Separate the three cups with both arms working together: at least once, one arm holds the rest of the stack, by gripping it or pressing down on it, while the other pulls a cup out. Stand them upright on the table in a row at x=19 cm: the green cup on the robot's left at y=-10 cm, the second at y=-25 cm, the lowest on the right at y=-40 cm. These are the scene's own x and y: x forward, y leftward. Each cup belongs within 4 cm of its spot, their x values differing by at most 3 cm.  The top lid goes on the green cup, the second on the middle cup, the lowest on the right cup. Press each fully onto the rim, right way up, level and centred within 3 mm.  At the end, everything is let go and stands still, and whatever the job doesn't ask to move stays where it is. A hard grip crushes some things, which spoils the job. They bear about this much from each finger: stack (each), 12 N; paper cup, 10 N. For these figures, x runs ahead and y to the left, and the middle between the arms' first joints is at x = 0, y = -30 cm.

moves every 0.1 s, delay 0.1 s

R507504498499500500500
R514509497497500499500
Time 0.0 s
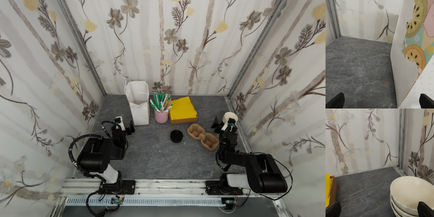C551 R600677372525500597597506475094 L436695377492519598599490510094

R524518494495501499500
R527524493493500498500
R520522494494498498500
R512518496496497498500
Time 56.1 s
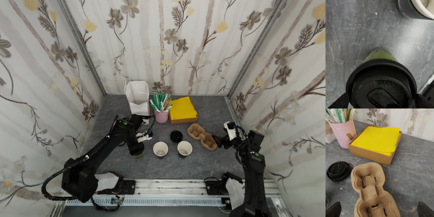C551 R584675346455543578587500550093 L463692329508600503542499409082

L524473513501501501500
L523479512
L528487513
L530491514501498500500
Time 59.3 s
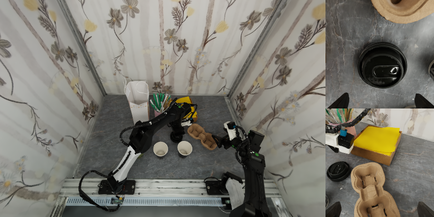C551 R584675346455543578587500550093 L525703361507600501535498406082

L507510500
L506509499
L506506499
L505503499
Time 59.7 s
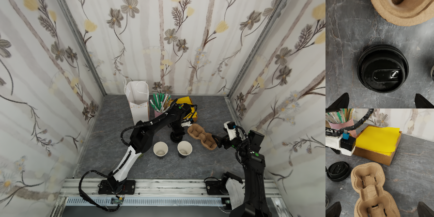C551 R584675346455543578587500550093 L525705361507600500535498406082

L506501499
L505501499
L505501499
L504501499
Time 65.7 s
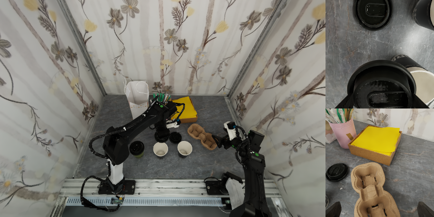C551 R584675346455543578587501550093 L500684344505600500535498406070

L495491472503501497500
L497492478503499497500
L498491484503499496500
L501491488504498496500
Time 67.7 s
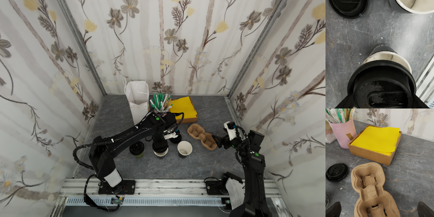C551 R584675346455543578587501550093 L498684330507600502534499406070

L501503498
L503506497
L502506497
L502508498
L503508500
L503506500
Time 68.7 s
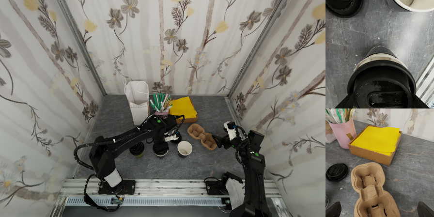C551 R584675346455543578587501550093 L499688328506600501534498406070

L502501502
L502501501
L501501501
L501501501
hold
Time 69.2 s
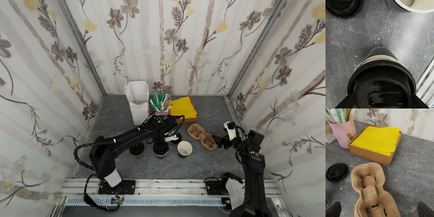C551 R584675346455543578587501550093 L499688328507600501534499406070

hold
L500502500
L500504500
L500505500
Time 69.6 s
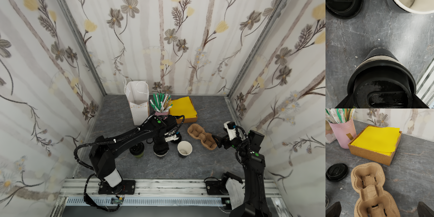C551 R584675346455543578587501550093 L499688328507600501534499406070

L501505501
L501505501
L501505501
L501506501
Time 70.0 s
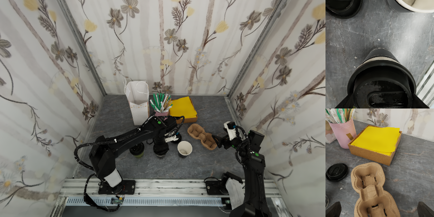C551 R584675346455543578587501550093 L499690328507600501534499406070

L501507501
L501508501
L500509500
L500509500
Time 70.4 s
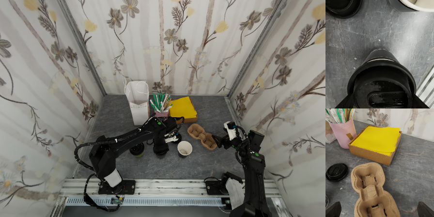C551 R584675346455543578587501550093 L499692328507600501534499406070

L501508501
L501508501
L501507501
L501507501
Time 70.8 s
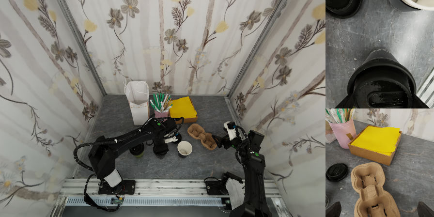C551 R584675346455543578587501550093 L499692328507600502534500406070

L501507501
L501507501
L501507501
L501507501
L501507501
L501504501
L501501501
L501502501500499501514
L501502501500499501514
L501502501500500501509
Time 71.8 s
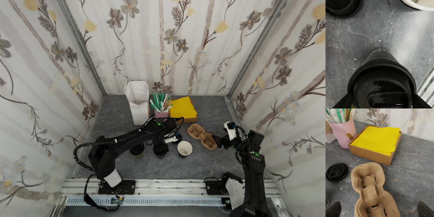C551 R584675346455543578587501550093 L499692328507600502534500406079

hold
hold
hold
L500491499
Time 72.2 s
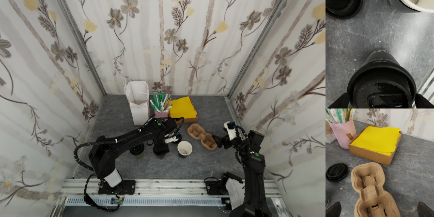C551 R584675346455543578587501550093 L499693328507600502535500406083

L500481500
L509471510
L516465519
L521478527
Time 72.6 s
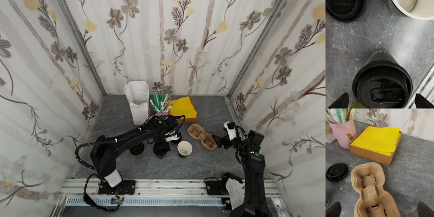C551 R584675346455543578587501550093 L502687330508600503534500406083

L521492530
L518503529497500503500
L518510530498500502500
L518513531
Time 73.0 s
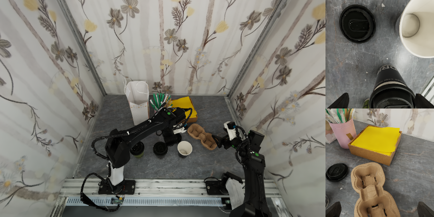C551 R584675346455543578587501550093 L512686340507600503535500406083

L518515530
L520518532
L521519533
L522519533
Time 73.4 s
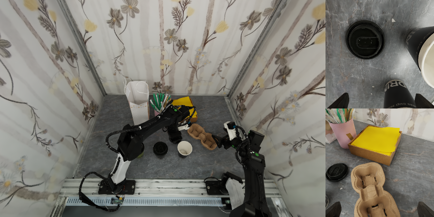C551 R584675346455543578587501550093 L518693348506600501535499406083

L514511524
L510511521
L508511518
L509512520
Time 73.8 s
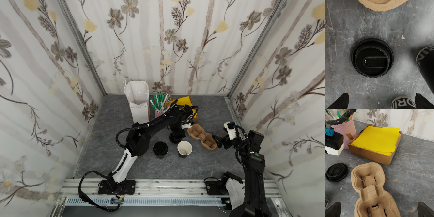C551 R584675346455543578587501550093 L524699354506600501535499406083

L508514518
L506511516
L504508513
L502505511
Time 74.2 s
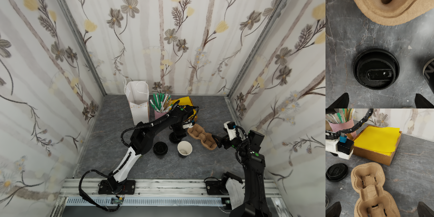C551 R584675346455543578587501550093 L527704358505600501535499406083

L501505510
L500508509
L499511508
L498513507
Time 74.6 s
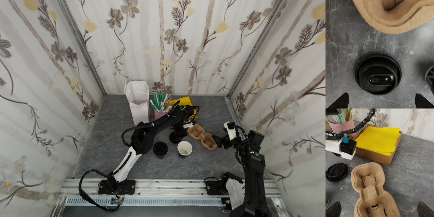C551 R584675346455543578587501550093 L528705359507600502535500406083

L496511506
L496508506
L496505505
L496505505
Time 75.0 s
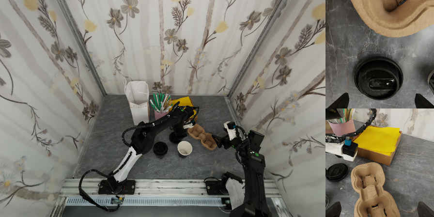C551 R584675346455543578587501550093 L528707359507600502535500406083

L496505505
L496505504
L496504503
L497503502
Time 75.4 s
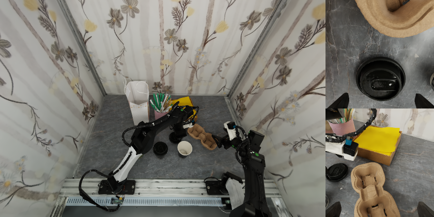C551 R584675346455543578587501550093 L528708360507600502535500406083

hold
hold
hold
hold
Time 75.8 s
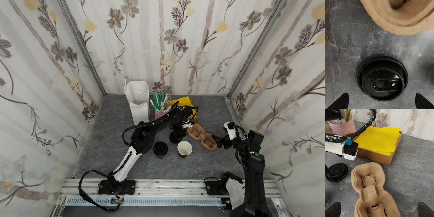C551 R584675346455543578587501550093 L527708361506600502534500406083

L498506497
L495511496
L496509497
L499502500502500497500
L503495504503500495500
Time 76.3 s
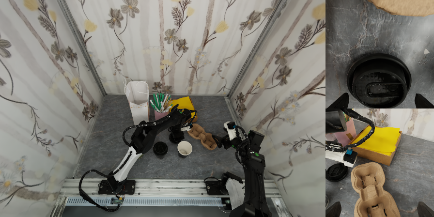C551 R584675346455543578587501550093 L525715358503600499534498406083

L502495503503500496500
L503490504504500496500
L503492503503500496500
L503495503503500496500
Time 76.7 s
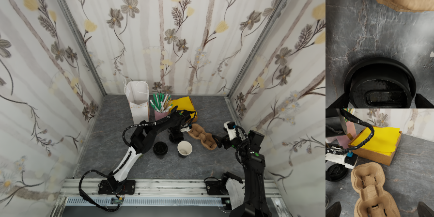C551 R584675346455543578587501550093 L524717358503600499534498406083

L503498503503500497500
L503499503502500497500
L503498503502500498500
L502498502
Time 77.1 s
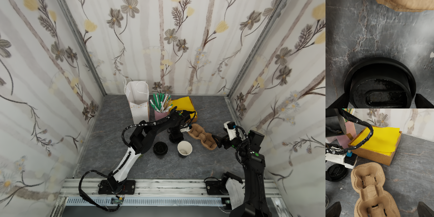C551 R584675346455543578587501550093 L524718358504600500534499406083

L502498502
L502498502
L502498502
L502498502
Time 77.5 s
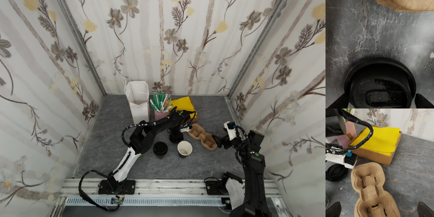C551 R584675346455543578587501550093 L524718358505600500534499406083

L502498502
L502498502
L502498502501500498486
L502498502501500498486
L502498501501500498492
L501498499
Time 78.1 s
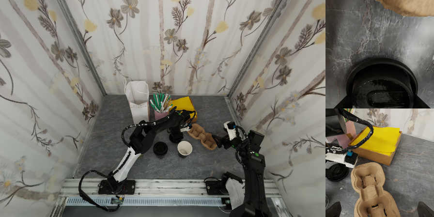C551 R584675346455543578587501550093 L525718359505600501534499406071

L501498499
L501498499
L501488499
L501479499
L499464498
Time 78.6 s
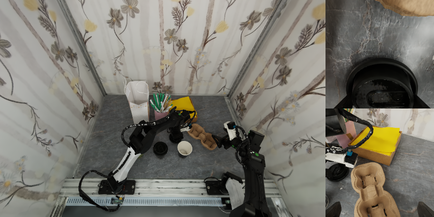C551 R584675346455543578587501550093 L525718359506600502534499406071

L497450498
L491433496
L484421492
L485432492
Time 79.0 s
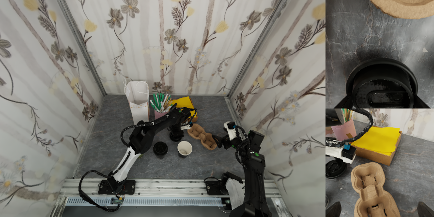C551 R584675346455543578587501550093 L524709359505600501534499406071

L488429483
L492431472
L502443461
L511453454
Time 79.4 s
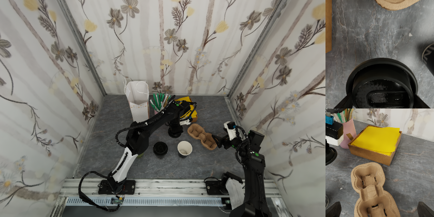C551 R584675346455543578587501550093 L521693357506600502534500406071

L517465448
L512473463
L511478470501496498500
L510480474502496498500
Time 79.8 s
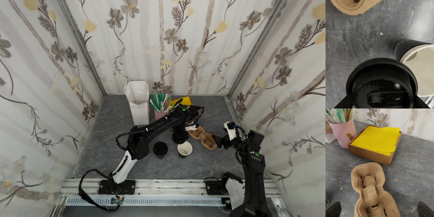C551 R584675346455543578587501550093 L527688344505600500530499405071

L510480475502496498500
L510480475502497498500
L508481478502497498500
L505482483503497497500
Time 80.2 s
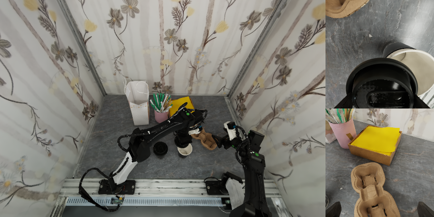C551 R584675346455543578587501550093 L531688338504600500532498405071

L503483487503497497500
L503485488503497497500
L504484489503497497500
L504485490503498497500
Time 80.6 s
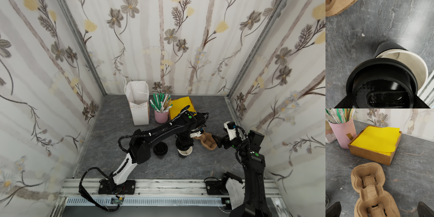C551 R584675346455543578587501550093 L532689334503600499533498406071

L504485490504498497500
L502485492504498497500
L501484494504498497500
L501481496503498496500
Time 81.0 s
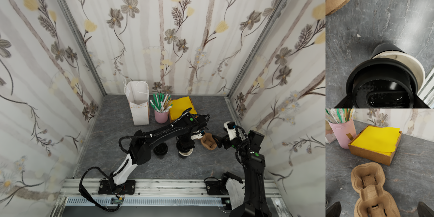C551 R584675346455543578587501550093 L533690332503600499533498406071

L500481497503498496500
L500481497503499496500
L500481497503499496500
L500483497503499497500
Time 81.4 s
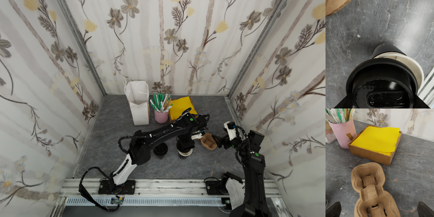C551 R584675346455543578587501550093 L533689332504600500534498406071

L500489497
L500496499
hold
L500501502
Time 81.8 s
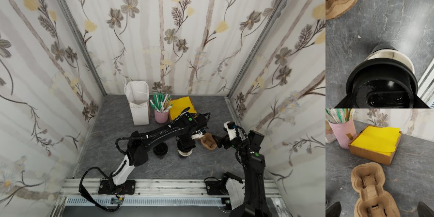C551 R584675346455543578587501550093 L534685331507600501534499406071

hold
hold
hold
L500502501
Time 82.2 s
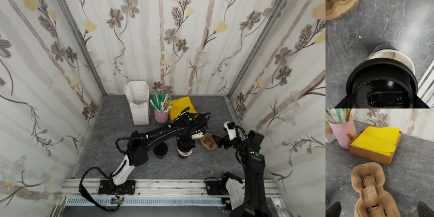C551 R584675346455543578587501550093 L534684331508600502535499406071

L500503500
L500503500
L500503500
L500503501
L500503501
L500503501
L500503500
L500503500
L500502500
hold
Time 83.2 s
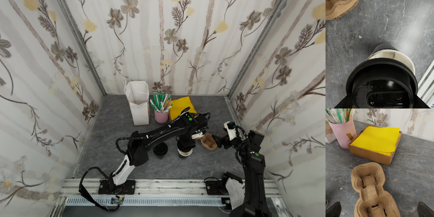C551 R584675346455543578587501550093 L534685331507600502535499406071

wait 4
L501503498
L503505496
L502505495
L503507493
L504508493
L504507493
L503508495
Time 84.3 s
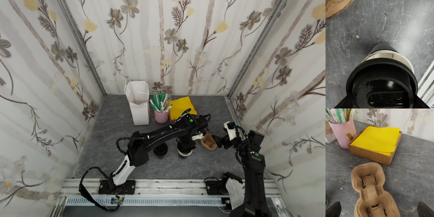C551 R584675346455543578587501550093 L534687330506600501534499406071

L502509497
L502506498
L502501498
L502498498
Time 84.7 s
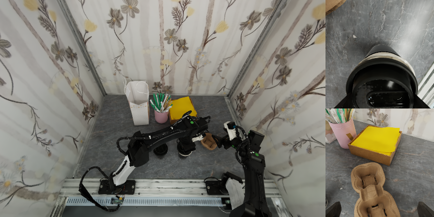C551 R584675346455543578587501550093 L534690329505600501534499406071

L501498498
L501498497
L501498497
L500497498
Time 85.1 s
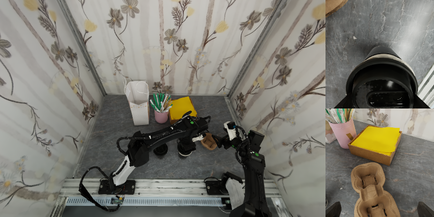C551 R584675346455543578587501550093 L535690329505600501534499406071

L500496499
L500495500
L500495500
L500495500
L500495500
L500496500
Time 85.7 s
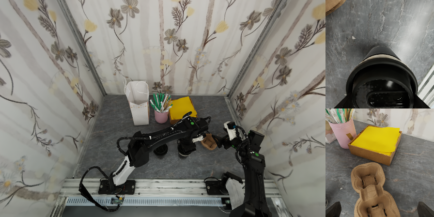C551 R584675346455543578587501550093 L535690329506600501535499406071

L500497500
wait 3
L499502500
L499503499
L499505499
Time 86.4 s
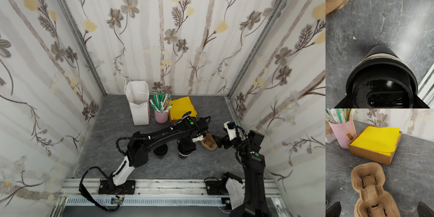C551 R584675346455543578587501550093 L535689328506600502535499406071

L500505500
L501505500
L501506500
L501509500
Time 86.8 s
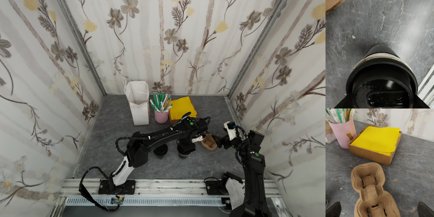C551 R584675346455543578587501550093 L534690328506600502535499406071

L502511500
L502512500
L502513500
L501515500
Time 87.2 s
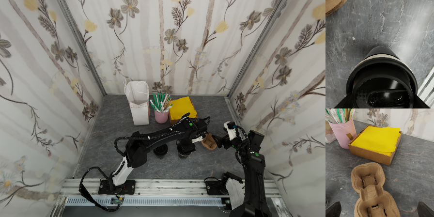C551 R584675346455543578587501550093 L535691328508600503534500406071

L500517500
L500517500
L500517500
L500517500498500503500
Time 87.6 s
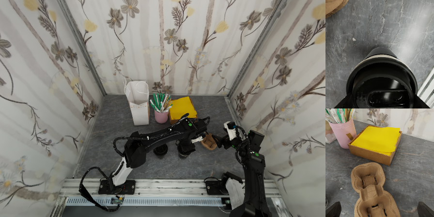C551 R584675346455543578587501550093 L535691328509600503534500406071

L500517500498500503500
L500517500498500503500
L500517500498500503500
L500517500498500503500
L500517500498500503500
L500508500498500503500
L499501500498500503500
L499491500498500503500
L500482501498500503500
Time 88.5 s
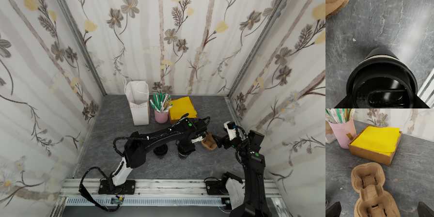C551 R584675346455543578587501550093 L535690328509600503534500406071

L494480509499500501500
L487483515
L487496509498500503500
L492499505
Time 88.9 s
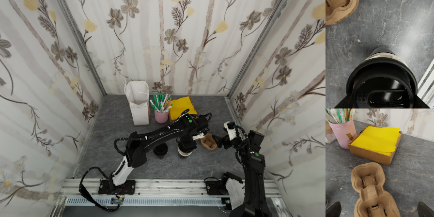C551 R584675346455543578587501550093 L535683330510599504535500406071

L498504497
L500506494
L501507493
L503504493
